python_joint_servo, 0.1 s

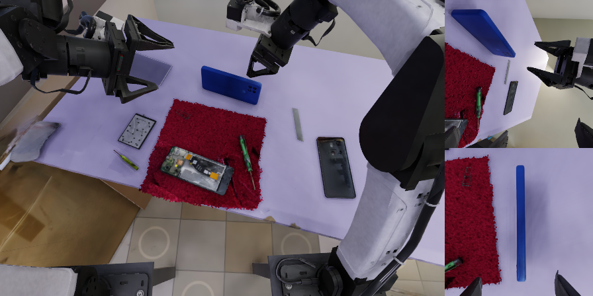R joints 8 121 112 -68 -22 -57, 447 -106 148, 16 42 -89, 92 -38 -1, 60. L joints 0 94 74 -37 56 -39, 379 91 212, 31 -82 -48, 18 -45 88, 92. Camera 50 -3 556, 42 -4 -91, -5 -100 2
right.servo_j([0.135, 2.108, 1.963, -1.194, -0.386, -0.994])
right.gripper.move(0.060)
left.servo_j([-0.002, 1.645, 1.286, -0.653, 0.969, -0.673])
left.gripper.move(0.092)

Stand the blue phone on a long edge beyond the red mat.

right.servo_j([0.132, 2.092, 1.967, -1.193, -0.395, -0.991])
